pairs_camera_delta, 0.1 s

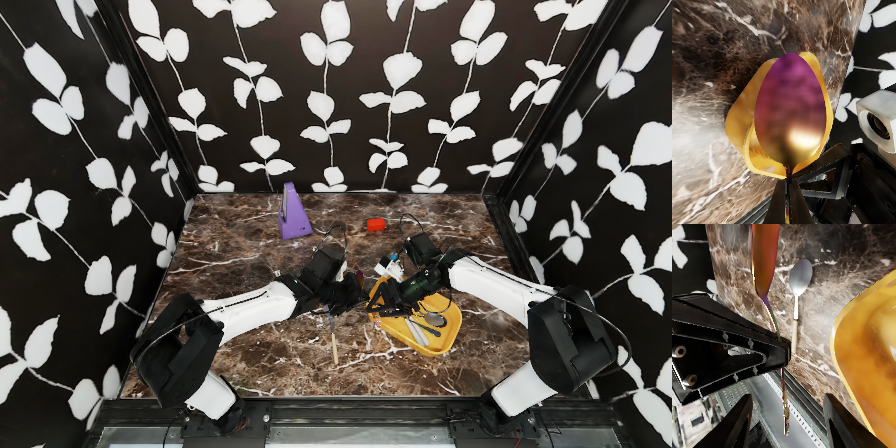R 103 217 792, -74 57 36, 63 39 68, 54. L 75 190 815, 74 26 62, 62 -63 -47, 3. Camera 877, 1 -63 -77

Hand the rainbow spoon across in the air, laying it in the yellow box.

R: position x=-4 y=+0 z=-1 rotation rx=+0.3 ry=-1.0 rz=+1.0 grip=-1 | L: position x=+0 y=-2 z=-1 rotation rx=+0.2 ry=+0.1 rz=-0.1 grip=-3
